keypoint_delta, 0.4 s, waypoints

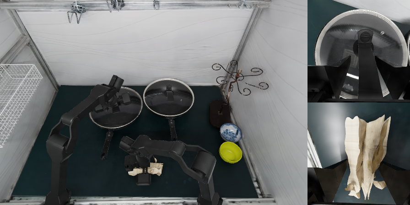R -38 867 312, 3 100 -1, -2 1 100, 70. L -212 751 617, -8 88 47, 95 -7 29, 59. Camera 890, 0 76 65, 100 0 0

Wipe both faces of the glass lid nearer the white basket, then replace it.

R500495500498500506499499497 L501495499505500500497501498
